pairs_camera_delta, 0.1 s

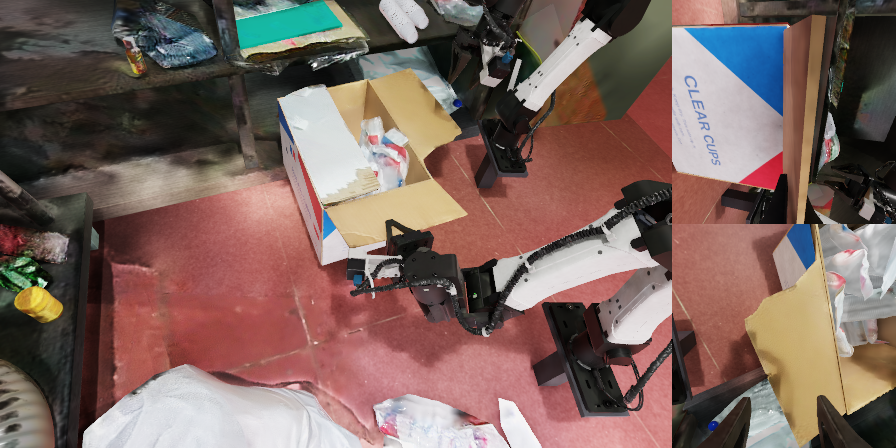R 268 -304 823, -30 67 68, -95 -15 -26, 47. L 101 4 713, -32 -66 68, -2 -71 -70, 3. Camera 858, 5 -58 -81

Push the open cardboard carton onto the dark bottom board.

R: position x=+0 y=+0 z=+0 grip=-1 | L: position x=-2 y=+4 z=+3 rotation rx=-0.3 ry=+0.7 rz=-0.4 grip=-3
